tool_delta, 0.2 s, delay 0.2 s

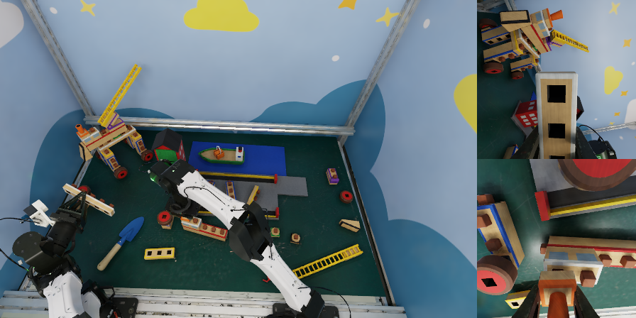R -152 808 393, -3 100 -2, 98 3 -19, 30. L -441 684 386, 16 -4 99, 24 -97 -8, 31. Camera 901, 3 78 62, 100 -3 0

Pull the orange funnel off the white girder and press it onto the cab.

R496511505496503498470 L500500500500500500469
